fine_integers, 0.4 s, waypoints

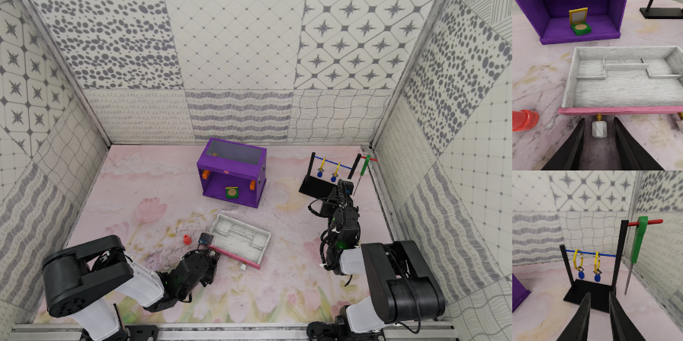R 381 -325 164, 97 -22 -10, -23 -97 0, 25. L 236 80 17, 75 -33 -57, -41 -91 0, 39. Camera -117 -56 884, 63 -1 -78, -1 -100 1
38056,-32461,16375,22101,-2486,19929,2490,23566,7991,1690,25716,-5432,13367,3912

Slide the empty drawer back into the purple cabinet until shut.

37806,-32414,15838,22332,-2340,19718,2562,23564,7987,1696,25714,-5430,13367,4040
